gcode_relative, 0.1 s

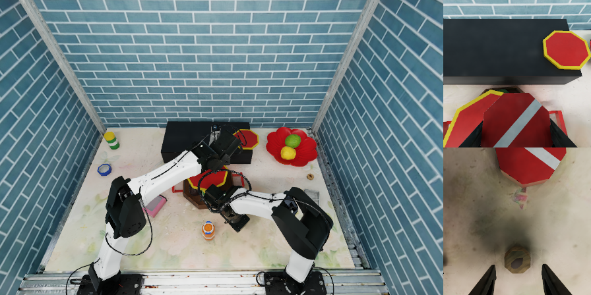R 218 -126 30, 17 -19 -97, -76 -65 -1, 48. L 416 -45 208, 72 -1 -70, 0 -100 1, 57. Camera -120 -52 890, 64 -2 -77, -1 -100 1

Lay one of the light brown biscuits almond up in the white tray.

T1 G91 G1 X-0.3 Y-0.6 Z-1.1 A0.0 B0.0 C0.0 S47.8
T2 G91 G1 X0.0 Y0.0 Z0.0 A0.0 B0.0 C0.0 S44.8
